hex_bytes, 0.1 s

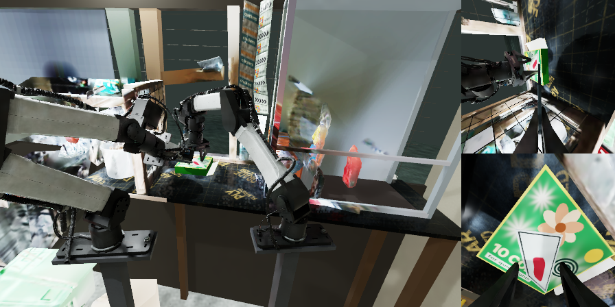R -136 367 825, -4 100 6, 80 0 60, 60. L -191 276 653, 21 58 79, -16 82 -55, 4. Camera 407, 2 37 93, 100 -5 0

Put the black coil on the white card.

7C77F275F8028877E75C8800800800800800800FDE
